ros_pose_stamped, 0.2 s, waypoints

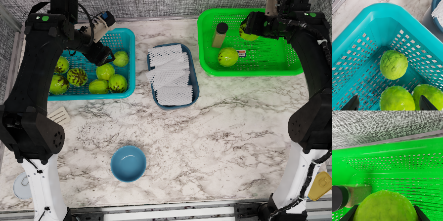R 612 -319 127, 60 17 -78, -6 -96 -26, 64. L 547 188 117, 28 -36 -89, -76 -65 3, 72. Camera 143 5 750, 28 -2 -96, -5 -100 0
right_pose: {position: {x: 0.6124, y: -0.3186, z: 0.1275}, orientation: {x: -0.941, y: 0.070, z: -0.311, w: 0.115}}
right_gripper: {position: 0.0636}
left_pose: {position: {x: 0.5475, y: 0.1882, z: 0.1172}, orientation: {x: 0.885, y: -0.402, z: 0.208, w: 0.110}}
left_gripper: {position: 0.0724}

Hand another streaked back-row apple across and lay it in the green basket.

right_pose: {position: {x: 0.6279, y: -0.3155, z: 0.0916}, orientation: {x: -0.940, y: 0.069, z: -0.313, w: 0.116}}
right_gripper: {position: 0.0231}
left_pose: {position: {x: 0.5590, y: 0.1681, z: 0.0841}, orientation: {x: 0.854, y: -0.470, z: 0.209, w: 0.080}}
left_gripper: {position: 0.0708}
